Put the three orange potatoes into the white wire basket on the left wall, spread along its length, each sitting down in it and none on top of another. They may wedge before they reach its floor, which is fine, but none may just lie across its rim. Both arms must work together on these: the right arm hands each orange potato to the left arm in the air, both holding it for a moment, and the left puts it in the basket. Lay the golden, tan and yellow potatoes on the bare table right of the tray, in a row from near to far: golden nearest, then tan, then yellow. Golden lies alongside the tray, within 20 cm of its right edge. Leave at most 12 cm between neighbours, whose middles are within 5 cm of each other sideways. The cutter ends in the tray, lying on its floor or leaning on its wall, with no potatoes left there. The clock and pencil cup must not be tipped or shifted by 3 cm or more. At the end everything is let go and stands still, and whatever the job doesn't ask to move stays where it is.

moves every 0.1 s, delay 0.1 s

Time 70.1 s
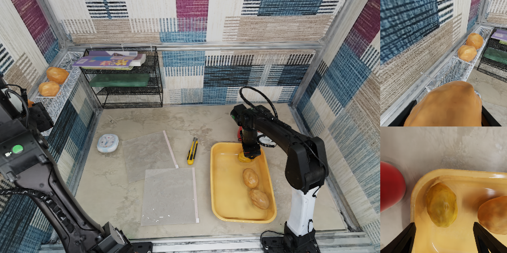C550 R569698376523597509502509400077 L388602347446538575582507556070

hold
hold
hold
R497511500500499501500 L493503512
R495522499500498501500 L486507523
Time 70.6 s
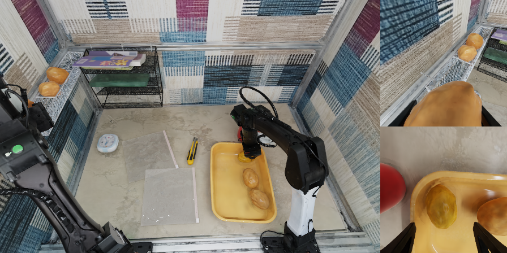C550 R569698376523597509501508400077 L388602347446538575582507556070

R496532498 L480511532
R497539497 L477515537
R498538500501498502500 L476516537501500500490
R498536502502498502500 L477515536
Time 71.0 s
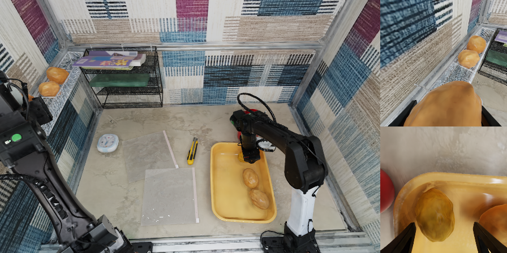C550 R570708374525597507502507400077 L382605357446538575583507556070

R498532501502498502500 L479515534
R499531495499498502500 L481516533
R499526499500498502500 L485519527
R498522501501498503500 L488520522
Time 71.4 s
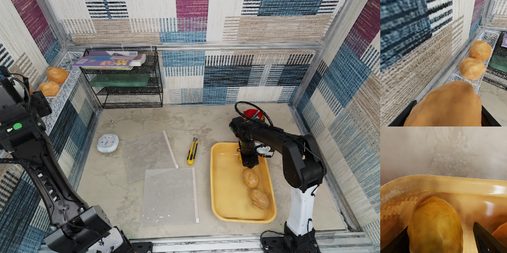C550 R570716374525597508502507400077 L376608367446537576583507555070

R497516501501498503500 L493522515
R497512500501498503500 L495522511
R497508500500498503500 L497524509
R497506499500498502500 L498521507
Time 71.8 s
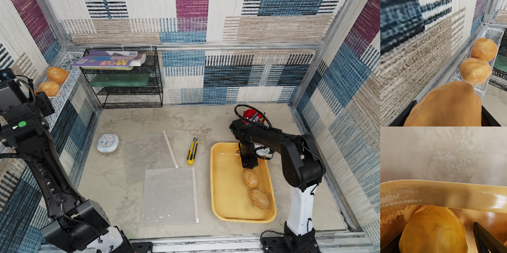C550 R571718374524597509502509400077 L374615371446538575583507556070

R497506499500498502460 L500512504
R497506499500498502460 L502504501
R497505498499499502473 L502499499
R497504498499499502476 L503499498
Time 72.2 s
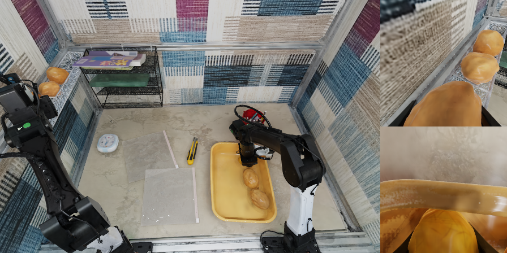C550 R570719374524597510503509400055 L374617372446538575583507556070

R497503498499499502477 L503501498
R497503498499500502477 L503503498
R497503498 L502503499
R497503498 L501502499
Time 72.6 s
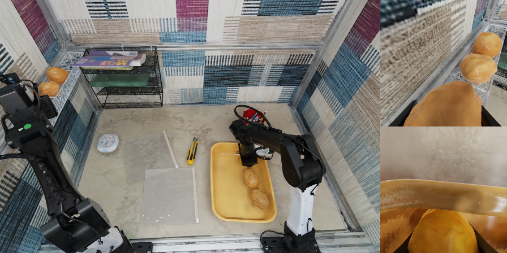C550 R570719374524597510504509400055 L374617372446537575583507556070

R498488498 L500501500500499500514
R498473497 L500501500500499500513
R498462497 L500501500500500500512
R500449498
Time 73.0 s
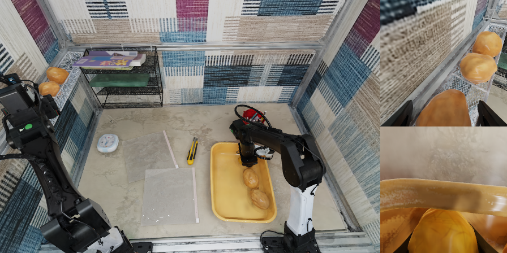C550 R570718374523597507503507400055 L374617372445537575582507556082

R503438500502499500490
R505441499 L500502500
R514446499502497499490
R522452498500495498490
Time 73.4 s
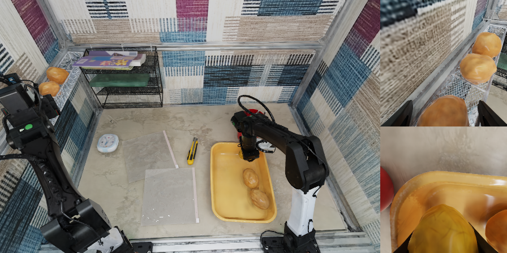C550 R570705375521597509504509400055 L374617372445537575582507556082

R534461502500491498490 L506491491
R540466506501488498490 L513480483
R541470507502486499490 L518472476
R541474508502484499490 L524467470
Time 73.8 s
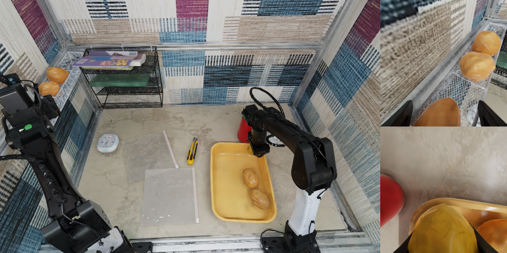C550 R582700377521597509511506401055 L376614369445537575582507556082

R541477510503482499490 L528472466
R539479511503482499490 L527482467
R538480513504482498490 L529493470496500497500
R536480514505482498490 L530501472496500497500
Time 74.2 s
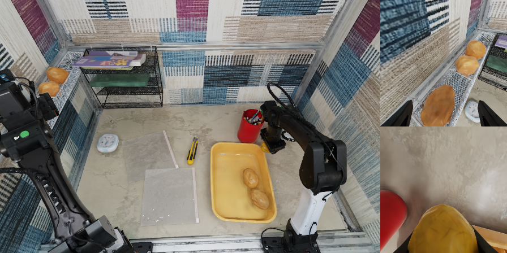C550 R595698380519598510524505403055 L385605359445534576582507556082

R535481517505482499490 L532511478494501496500
R536483519505482499490 L532517481493501497500
R536486524506482499490 L532527493490502496500
R534490530506482498490 L531536502488503495500
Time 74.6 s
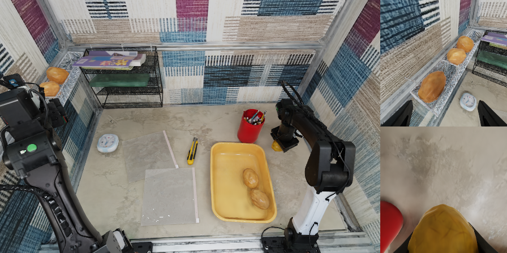C550 R608698382517598512537505407055 L397605353448535578585508553082

R531495532506483498490 L528538507487503495500
R529502533505484498490 L527539507487502495500
R529505532504484498490 L527536506487502496500
R529504533505485498490 L528534506488502497500
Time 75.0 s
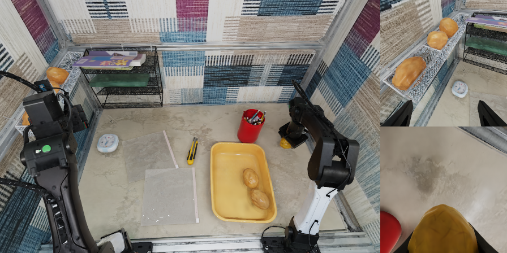C550 R618702388514598514550505414055 L408615358456546578589509545082

R522510530506488498490 L527534506488502497495
R515515525506491498490 L528535506488502498495
R510520521506493498490 L527535506487501498500
R506524516505495498490 L528536507487502498500
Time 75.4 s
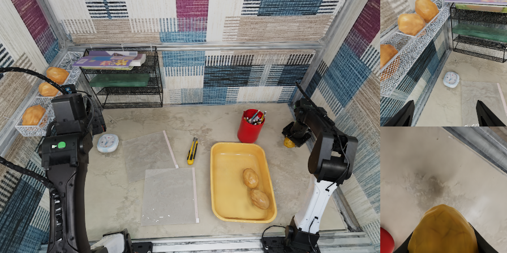C550 R624708394513598517558507419055 L420624361463553576592510537077

R505526512504497499490 L527537508487501498500
R504523512504499498490 L527538508486502498500
R504517513505500498490 L527538509486502498500
R504513513505500498490 L527537509486502498500
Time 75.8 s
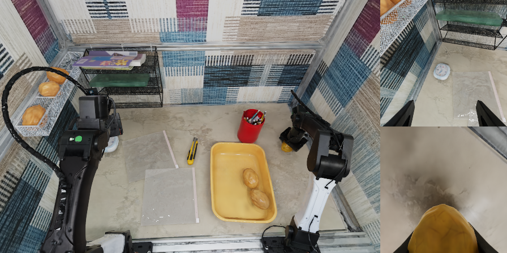C550 R624719394512598517560506420055 L430632365470562573595511530077

R504505512505500498490 L528537508486502499500
R503499511505500498490 L529537508486503499500
R503499510504500498527 L529538507486503499495
R503499508503500499527 L529538507486503499495
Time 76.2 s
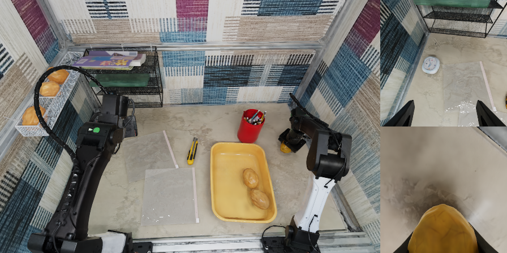C550 R624720395513597519560507421059 L441641369477569568597511522075

R503499508503501499521 L529538507487503500500
R502483506 L530537507487504500500
R502467505 L530537507487504500500
R502454504 L530536508487504500500
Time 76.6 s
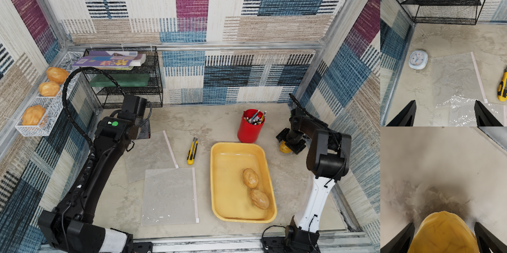C550 R624720396513597519560508421080 L452651373482576562598511515073

R500443502502500499500 L529534507487504499500
R498438497502499499500 L529530507488504499500
R496441494 L523522505491503499500
R490444488501495499500 L525520506491504498500
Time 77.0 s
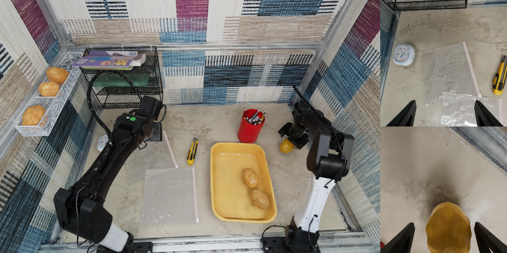C550 R625709397513597519561508421080 L461661376485582555599511509073

R483448483500491499500 L528522506490505498500
R473458475499485498500 L533526509489506498495
R466465472499481498500 L536531508488506498495
R460473468499478498500 L536532507487506499500
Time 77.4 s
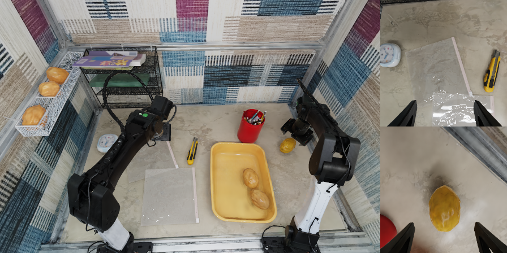C550 R620699392512597520568506427080 L471668380491587549600509502068

R459478468499477499500 L535530508488506498500
R462481469499477499500 L534529508488506498500
R463481471500477499500 L533530506487506499500
R462482472500477499500 L534531505487506499500
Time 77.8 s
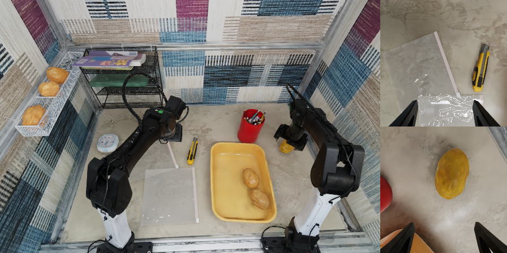C550 R609697382508598518583503444080 L482677384497591542600506495068

R462483471500477499500 L535532504487507499500
R462485471500477499500 L534533503486507499500
R463487469500477499500 L533532503486507499500
R463489469499478499500 L533533503486507500495
